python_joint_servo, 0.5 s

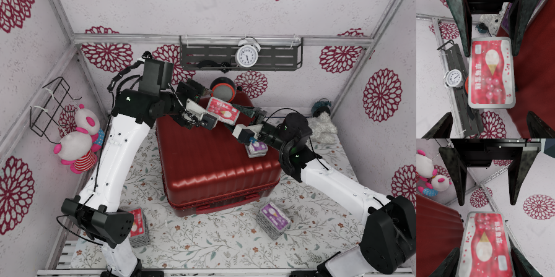R joints 27 90 67 29 -31 -55, 382 -5 376, 51 85 10, 39 -34 85, 59. L joints -20 102 125 -59 26 102, 395 79 410, 54 -67 -51, -39 34 -86, 84. Camera -121 77 879, 64 -2 -77, -1 -100 1
right.servo_j([0.473, 1.566, 1.171, 0.515, -0.549, -0.953])
right.gripper.move(0.059)
left.servo_j([-0.348, 1.779, 2.186, -1.030, 0.462, 1.775])
left.gripper.move(0.084)

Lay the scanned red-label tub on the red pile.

right.gripper.move(0.048)
left.servo_j([-0.421, 1.797, 2.138, -0.956, 0.400, 1.722])
left.gripper.move(0.086)
